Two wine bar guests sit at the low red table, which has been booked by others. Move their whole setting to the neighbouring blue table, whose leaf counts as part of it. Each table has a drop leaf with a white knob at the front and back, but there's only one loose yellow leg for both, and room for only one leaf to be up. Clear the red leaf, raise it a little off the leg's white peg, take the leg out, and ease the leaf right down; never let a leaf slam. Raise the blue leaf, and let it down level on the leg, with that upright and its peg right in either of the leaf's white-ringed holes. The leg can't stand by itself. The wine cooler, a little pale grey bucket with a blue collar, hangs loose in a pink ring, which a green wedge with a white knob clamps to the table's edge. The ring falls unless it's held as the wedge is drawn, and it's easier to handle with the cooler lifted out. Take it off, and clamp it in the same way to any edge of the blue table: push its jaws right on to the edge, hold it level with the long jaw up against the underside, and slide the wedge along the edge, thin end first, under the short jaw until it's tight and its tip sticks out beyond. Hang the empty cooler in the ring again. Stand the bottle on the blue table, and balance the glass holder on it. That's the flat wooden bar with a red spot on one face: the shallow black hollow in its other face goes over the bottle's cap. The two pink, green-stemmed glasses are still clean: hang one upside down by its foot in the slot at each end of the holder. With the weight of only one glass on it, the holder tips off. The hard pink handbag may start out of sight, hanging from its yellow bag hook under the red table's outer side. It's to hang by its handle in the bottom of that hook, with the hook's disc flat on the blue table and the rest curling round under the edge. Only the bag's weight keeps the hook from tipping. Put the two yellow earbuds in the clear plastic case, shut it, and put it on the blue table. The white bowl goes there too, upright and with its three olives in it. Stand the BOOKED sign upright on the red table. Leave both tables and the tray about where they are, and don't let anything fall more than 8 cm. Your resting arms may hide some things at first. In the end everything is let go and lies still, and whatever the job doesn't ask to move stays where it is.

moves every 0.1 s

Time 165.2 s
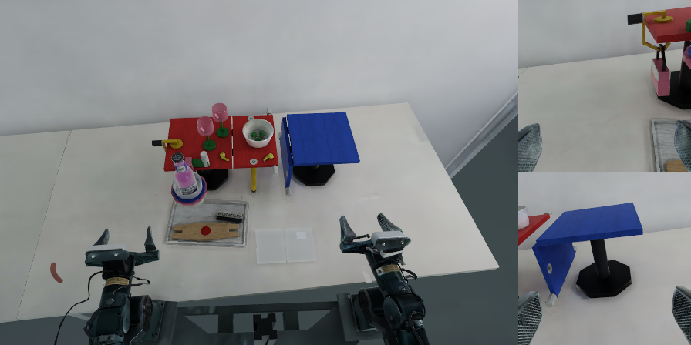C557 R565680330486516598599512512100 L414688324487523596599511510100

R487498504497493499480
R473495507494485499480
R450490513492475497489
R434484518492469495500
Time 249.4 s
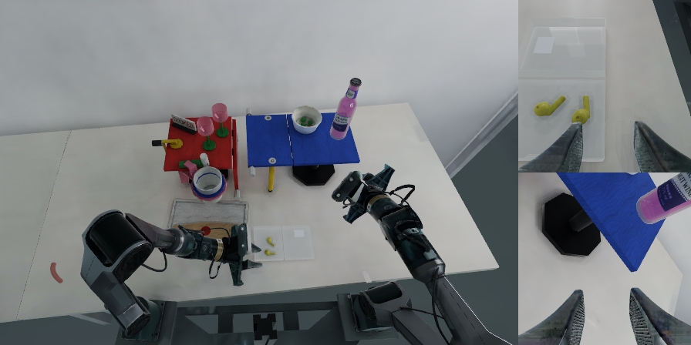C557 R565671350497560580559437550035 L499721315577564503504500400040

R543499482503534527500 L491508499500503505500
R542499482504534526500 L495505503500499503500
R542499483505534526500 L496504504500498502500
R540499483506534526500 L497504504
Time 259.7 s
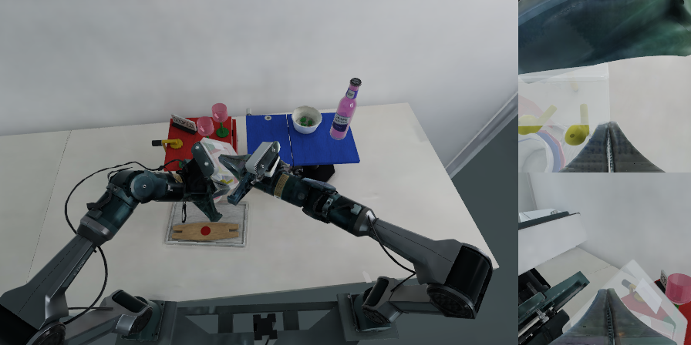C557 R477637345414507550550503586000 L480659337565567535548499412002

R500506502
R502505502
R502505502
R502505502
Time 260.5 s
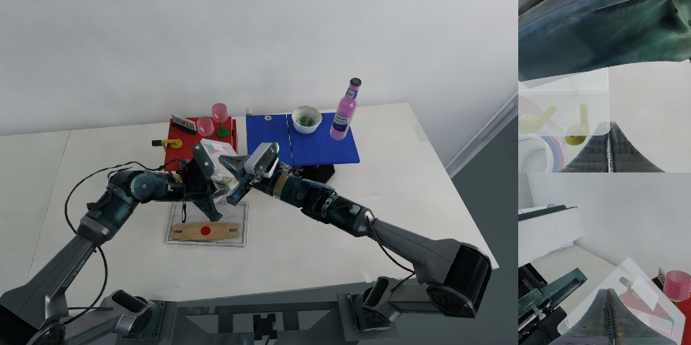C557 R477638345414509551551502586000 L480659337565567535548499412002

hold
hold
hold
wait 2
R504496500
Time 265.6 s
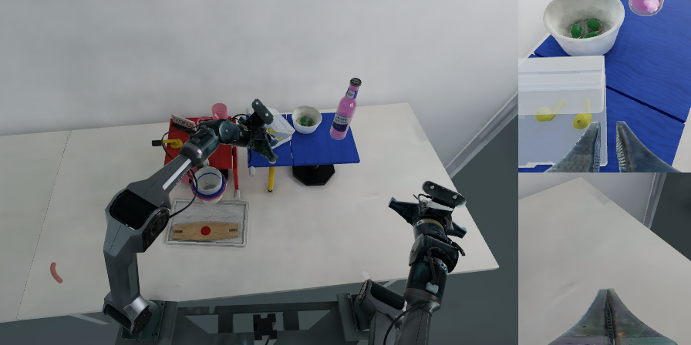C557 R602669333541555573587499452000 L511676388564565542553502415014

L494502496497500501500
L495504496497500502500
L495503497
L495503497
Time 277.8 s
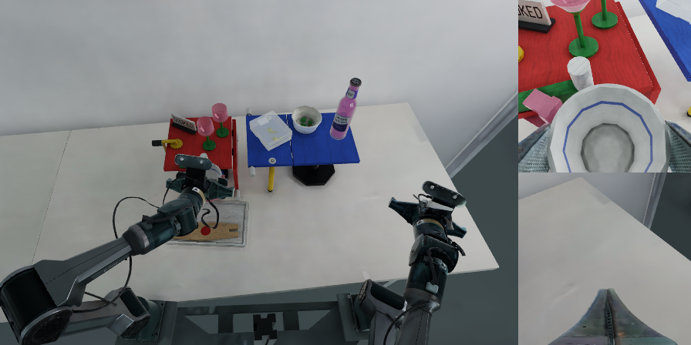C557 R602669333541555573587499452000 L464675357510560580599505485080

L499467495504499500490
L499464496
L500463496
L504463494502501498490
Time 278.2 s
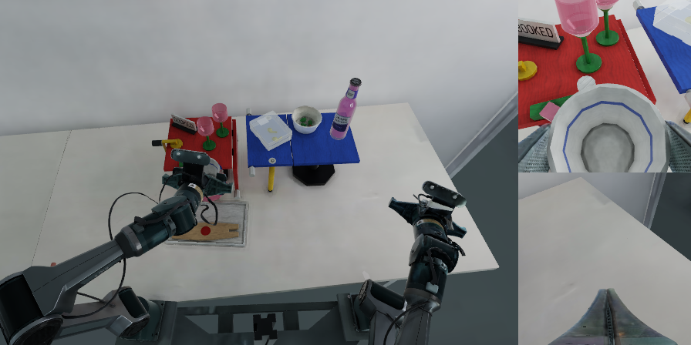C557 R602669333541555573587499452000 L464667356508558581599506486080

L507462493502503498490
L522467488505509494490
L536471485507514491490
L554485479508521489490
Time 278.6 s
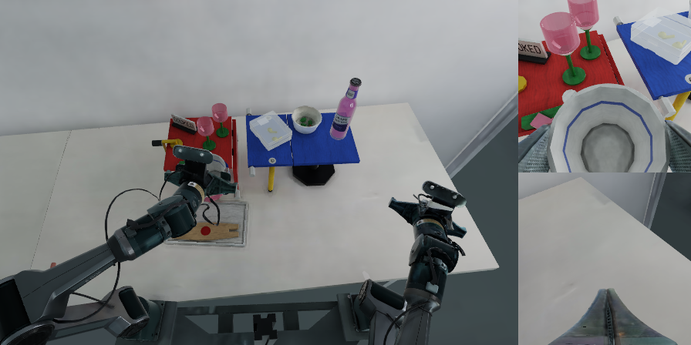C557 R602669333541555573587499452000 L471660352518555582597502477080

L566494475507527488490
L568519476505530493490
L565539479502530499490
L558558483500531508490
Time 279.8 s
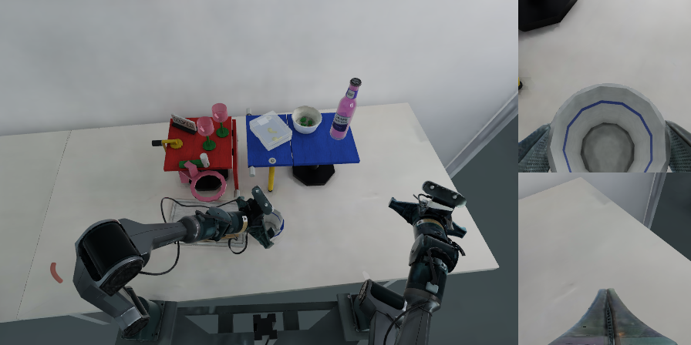C557 R602669333541555573587499452000 L508709339560572534548501412080

L507503504500502497490
L507499505501500497490
L506499505501500497490
L505500504
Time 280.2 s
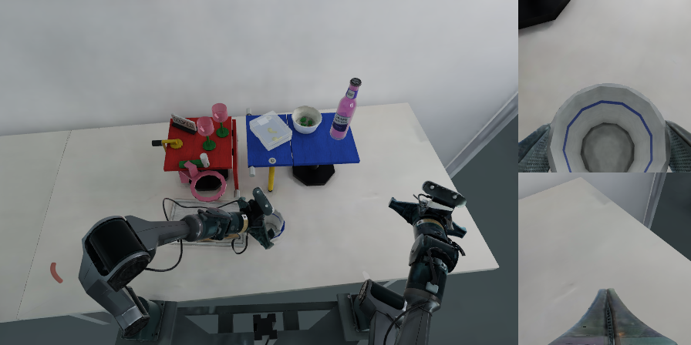C557 R602669333541555573587499452000 L508711340562571533547500412080

L505501504
L504500503
L503500503
L502500503
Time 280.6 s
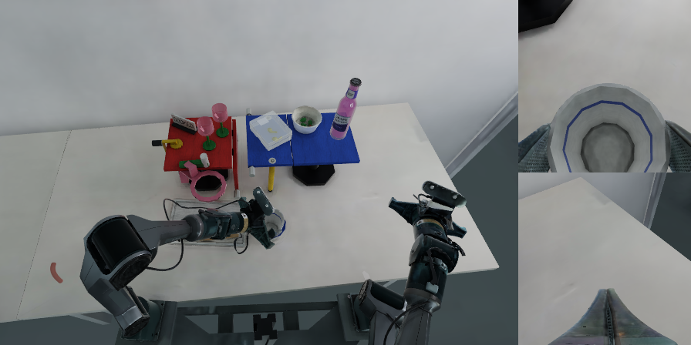C557 R602669333541555573587499452000 L509711340563571533547500412080

L502500502
L502500502
L502500502
L501500502
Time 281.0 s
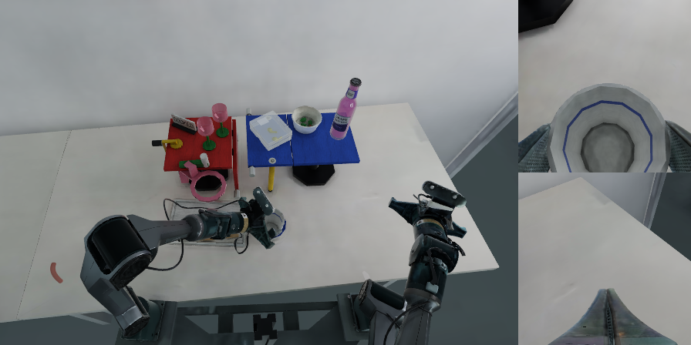C557 R602669333541555573587499452000 L509711340563570533547500412080

L501500502
L501500502
hold
hold
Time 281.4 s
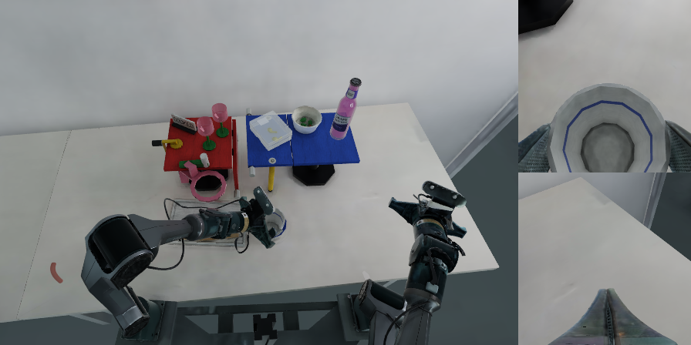C557 R602669333541555573587499452000 L510711341563570533547500412080

hold
hold
L500500500500500500520
L500500500500501500520
L500499500500501500514
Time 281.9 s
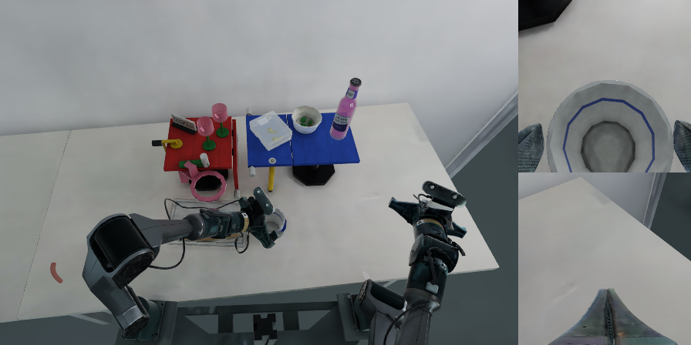C557 R602669333541555573587499452000 L509712341562571533548499412098

L501497499
L497491496
L493485494
L489481493
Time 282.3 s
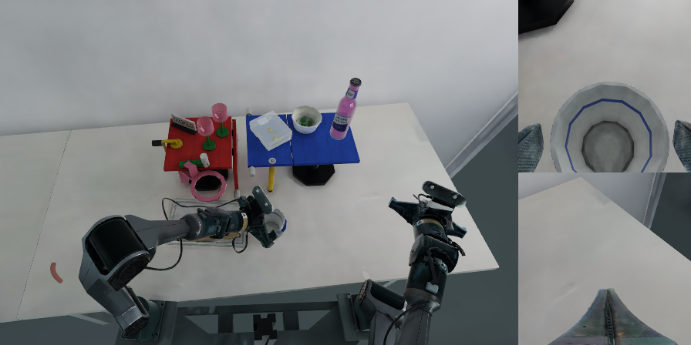C557 R602669333541555573587499452000 L508709340563570533547499412098

L485481492
L486485493
L488488494
L492493495
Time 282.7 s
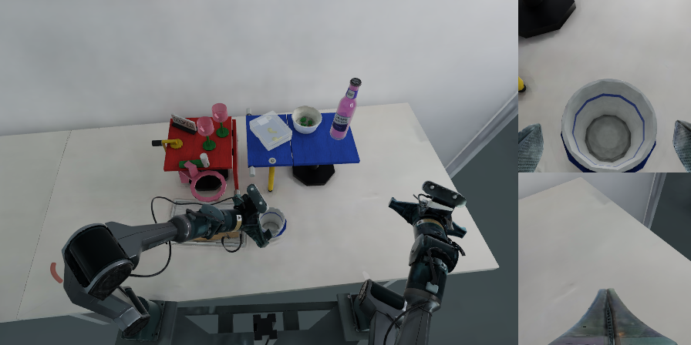C557 R602669333541555573587499452000 L505704339564570533546500411098

L495497496
L497499497
L497500498
L497500498
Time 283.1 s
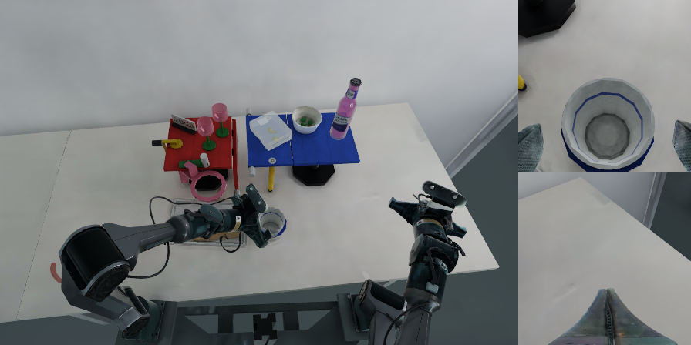C557 R602669333541555573587499452000 L505704338563570533547499411098

L497499498
L498499499
hold
hold
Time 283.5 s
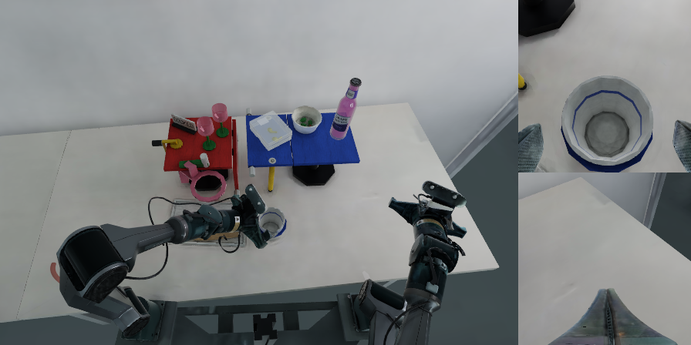C557 R602669333541555573587499452000 L504704338563570533546500411098

hold
hold
L499490501506496500460
L499479502512493501460
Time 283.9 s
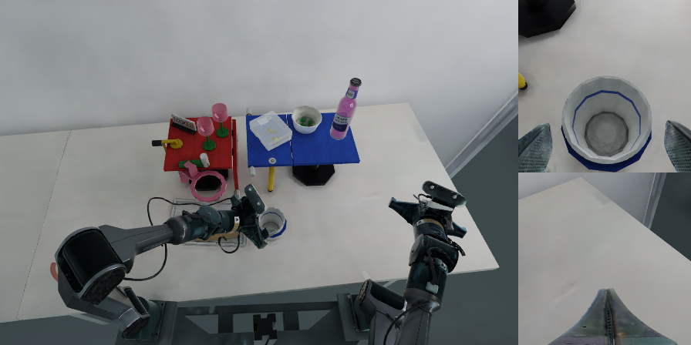C557 R602669333541555573587499452000 L504703338564570533547500412085

L488467509515482500460
L477460517514472498468
L463461522507464496481
L455465523501461496493
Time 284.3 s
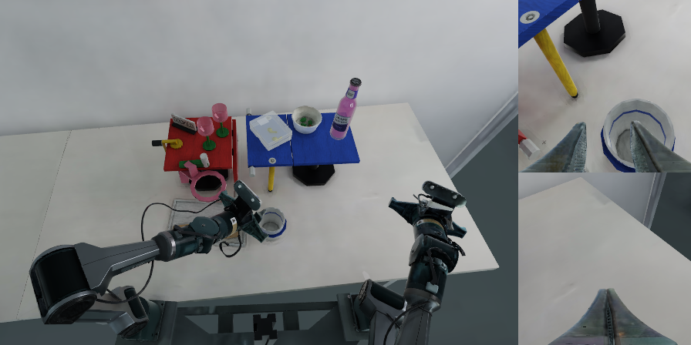C557 R602669333541555573587499452000 L497689342552561560571510430034

L450473521495460497500
L449476520492461497500
L453486518490465498500
L457496516489470499500
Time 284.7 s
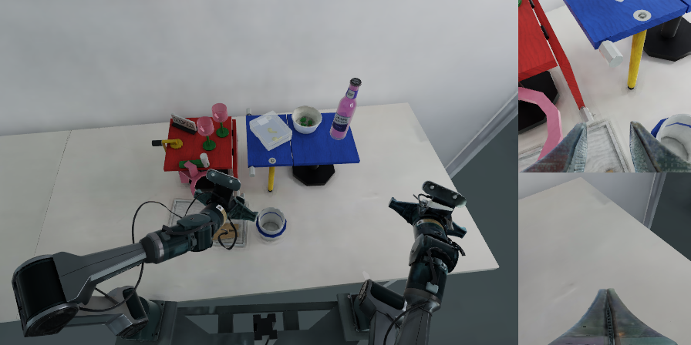C557 R602669333541555573587499452000 L482683348526564572593502464033

L465504512490477500500
L473507509491482501500
L485505505495490501500
L494503503497495502500
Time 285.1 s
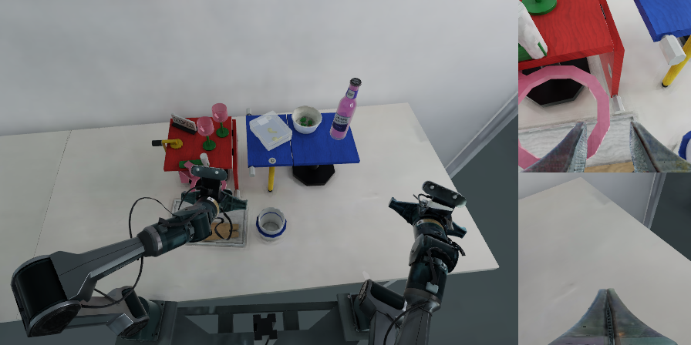C557 R602669333541555573587499452000 L473684350513570570598500482033

L499502502
hold
hold
hold
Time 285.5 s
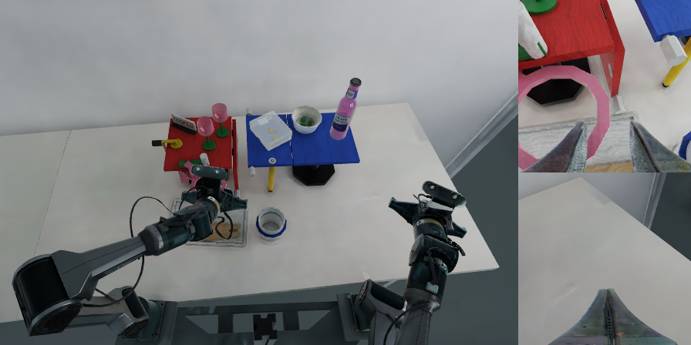C557 R602669333541555573587499452000 L474684350513570570598500482033

hold
hold
hold
hold
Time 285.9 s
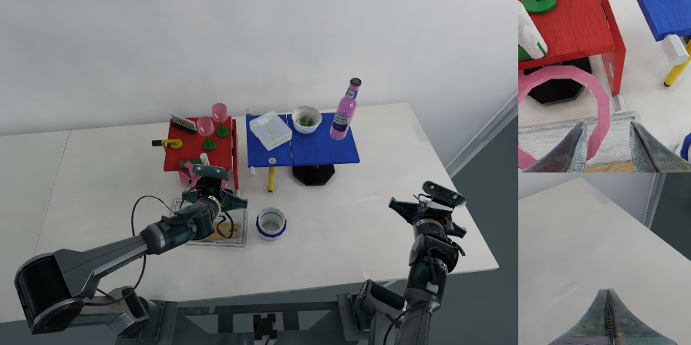C557 R602669333541555573587499452000 L474684350512571570598501483033

hold
L500507506
L500514512499501501500
L501517516
L504517516
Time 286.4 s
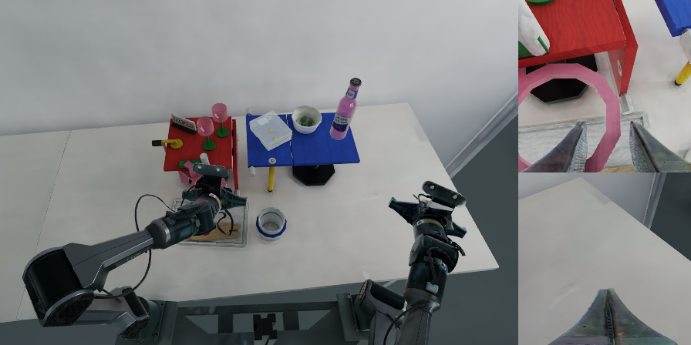C557 R602669333541555573587499452000 L472689354509573568599502484033

L506513514
L506511512
L504507508
L504503504
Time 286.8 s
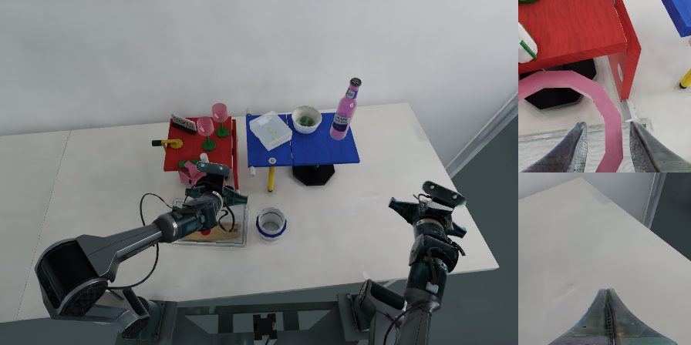C557 R602669333541555573587499452000 L473692357509572568599503483033

L503500502
L503500501
L503500501
L503499501
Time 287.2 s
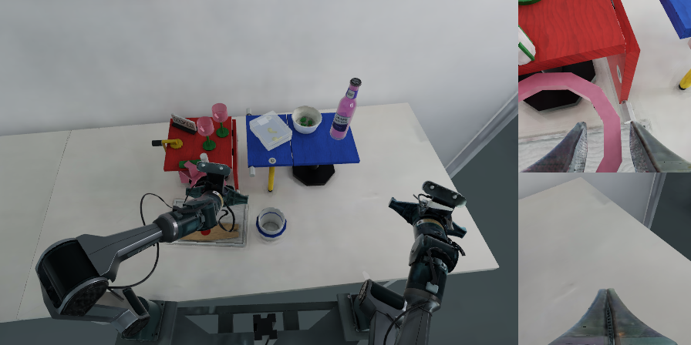C557 R602669333541555573587499452000 L473692357510572569598503483033

L502500500
hold
hold
hold
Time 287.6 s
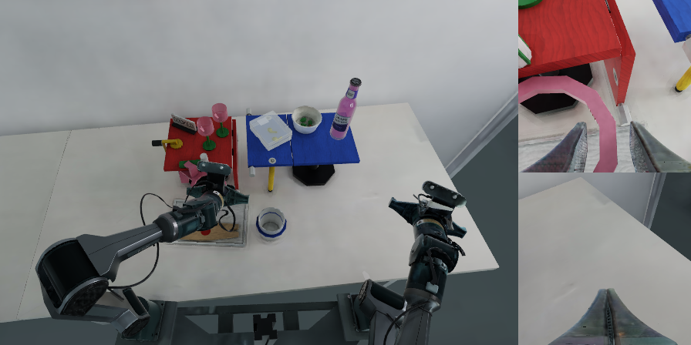C557 R602669333541555573587499452000 L474692358511572569598502482033

hold
hold
L499500500500499500467
L500499500500500500467
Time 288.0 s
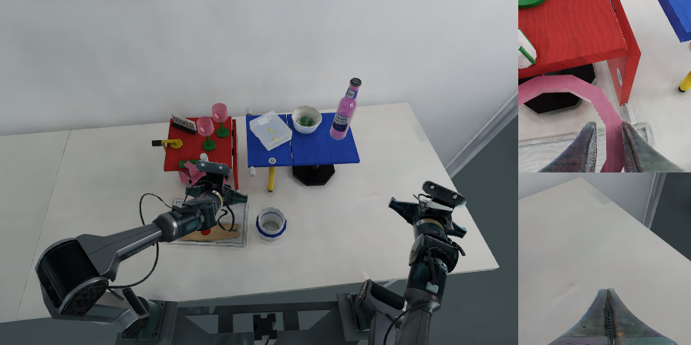C557 R602669333541555573587499452000 L474692358511571569598502482018

L500500499500500500481
L500500498499499500485
L500500499499499500485
L500500499500500500485
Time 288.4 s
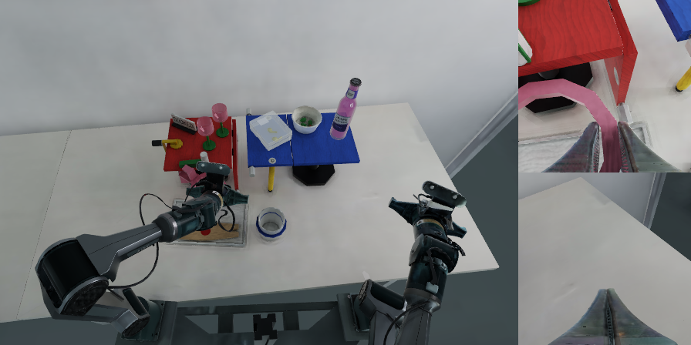C557 R602669333541555573587499452000 L474692358512572569598501482016

hold
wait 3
R487500507499494502539 L500500488
R475501514499488503539 L500502476
R452502524498478505529 L496504468495503501490
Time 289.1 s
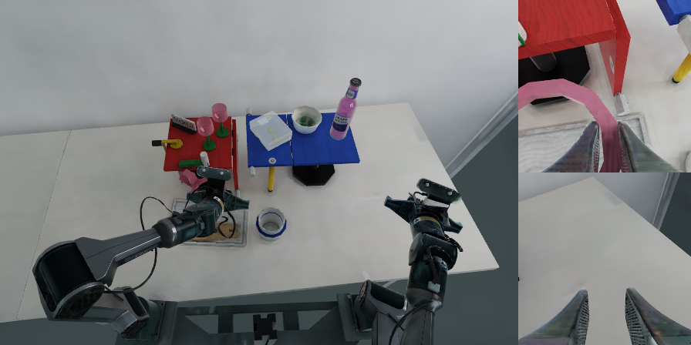C557 R597669337534555576591499460033 L474693353512572568598502481016

R435503529496471507510 L491505467490506501490
R421504531495466508500 L489504471487511502490
R416503529494465507500 L488505474486513501490
R412503528494467506500 L488504479488516501490
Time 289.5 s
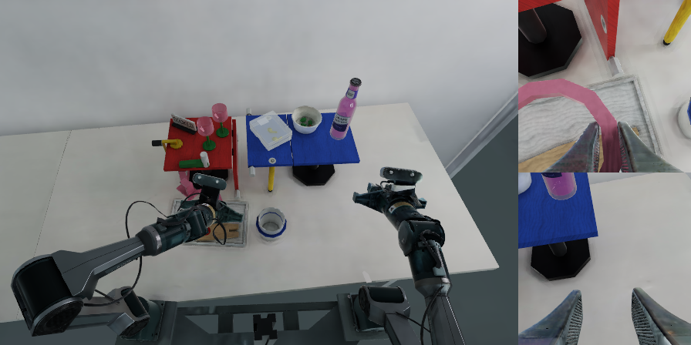C557 R572669346500561580600504497038 L471694344517581557596500471016

R411502527494468505500 L489503481491518500490
R411500526496471504500 L491502483494519499490
R412498525498473502500 L492500486497520498490
R411497523500475502500 L494499489499520497490
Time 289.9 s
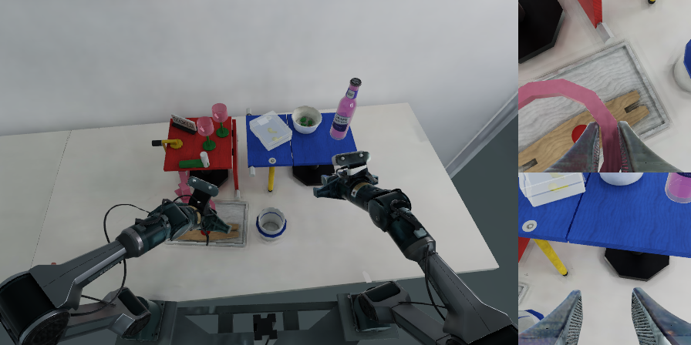C557 R542671355472565571595508530038 L466696337525586544588499452016

R411496522502477502500 L496498491501520495490
R411497520504479501500 L497497493503519494490
R411496519505480501500 L496497494505518494490
R412496518507481501500 L496496496508517494490
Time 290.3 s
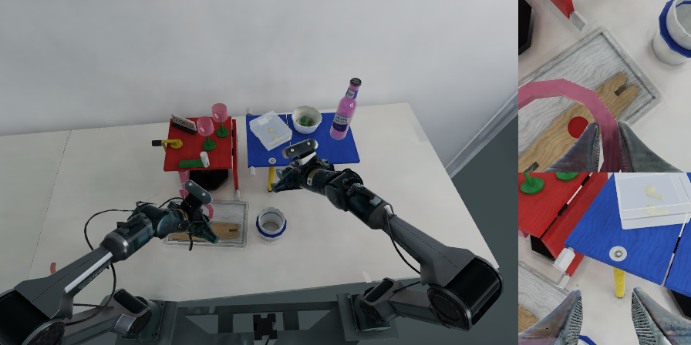C557 R512671361455564563585507553038 L464697333538585537575495434016

R412496518508482502500 L496496498509517494490
R414495517509484503500 L496495500511517495490
R416494517511485503500 L496495502513516495490
R426494514511487504500 L496496503514515495490
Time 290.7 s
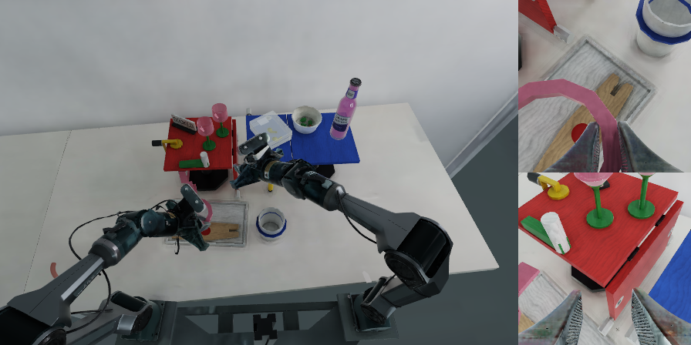C557 R484672367443557559573504568038 L462697332549579536561499421016

R435494512510489504500 L495497504515515496490
R451495508507492504500 L496496507515512496490
R463495506506494503500 L496496509514510497490
R480495503505497501500 L497496509512506497490
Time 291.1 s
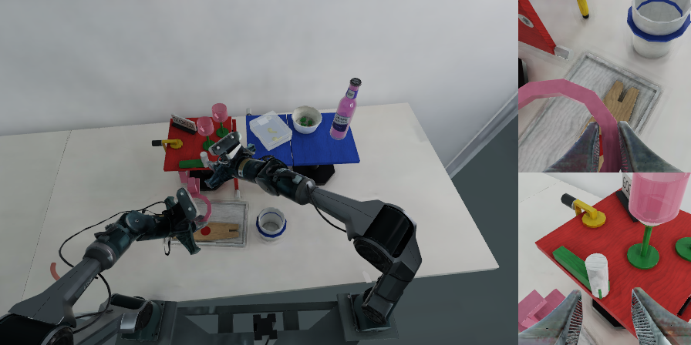C557 R468672369436551557567502574038 L461697334556572540549511413016

R491495501503498501500 L497496509509504498490
R497495499 L498498506505502499490
R499495499 L499499504
R499495499 L500500502
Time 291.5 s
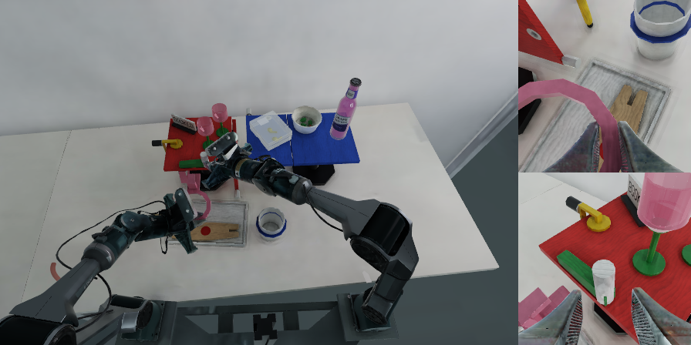C557 R466672369435550557566501575038 L460696335557570543545517412016

R499496499 L500500502
R499496499 L500500502
R500496499 L500500502
R500497500
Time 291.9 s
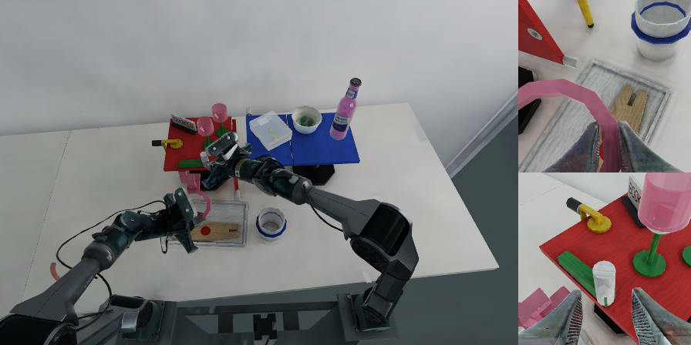C557 R466672369435550557566500575038 L460696336558569543546516413016

R500497500
R500498500
hold
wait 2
R497501502500501500500
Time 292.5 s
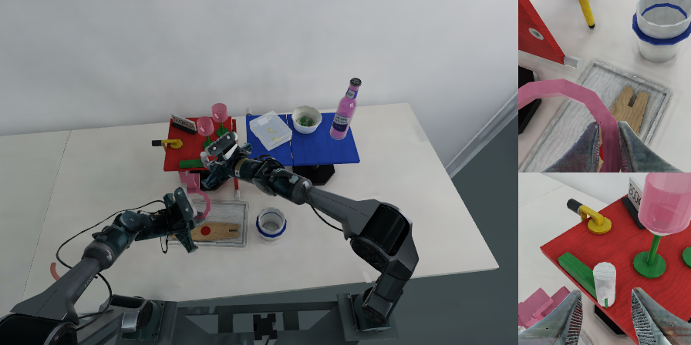C557 R466671369434549557566501575038 L460696336558569543546516413016

R493504505501502500500
R488508510
R483514513
R484518514
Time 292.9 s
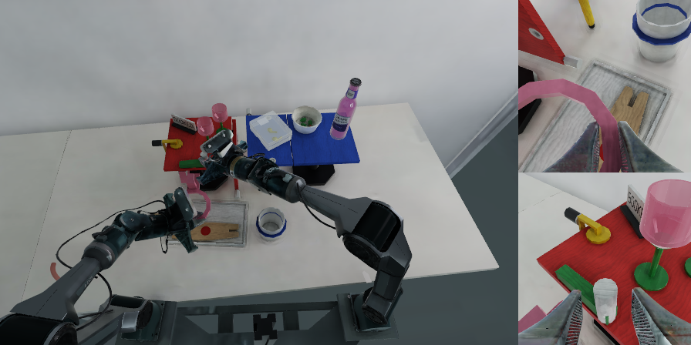C557 R462672372435548559567500574038 L460696336558569543546516413016

R486517512
R492512508
R496508504
R499506502
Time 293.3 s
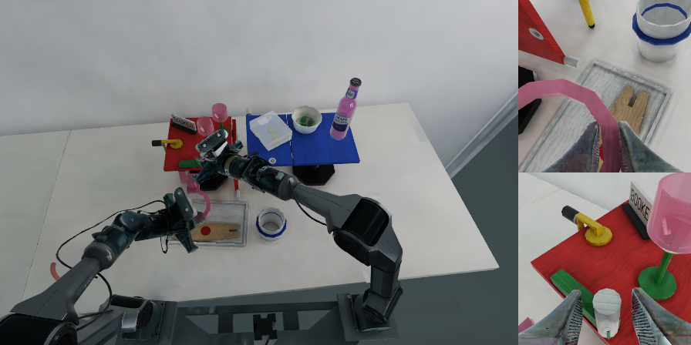C557 R460674375435548559567500574038 L460696336558569543546516413016

R499506501
R499506501
R499506501
R500505501
R500504501
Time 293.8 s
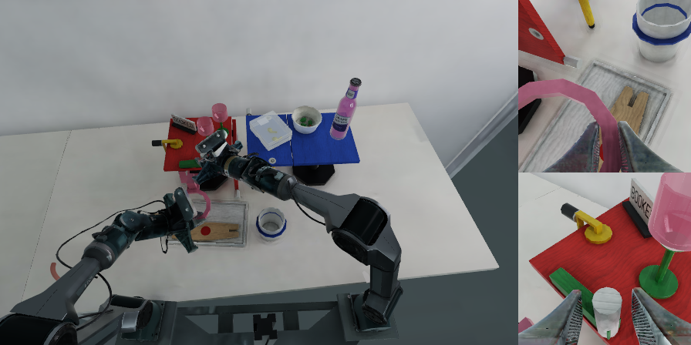C557 R459675375435549559567500574038 L460696336558569543546516413016

hold
hold
hold
R500500500500501500462
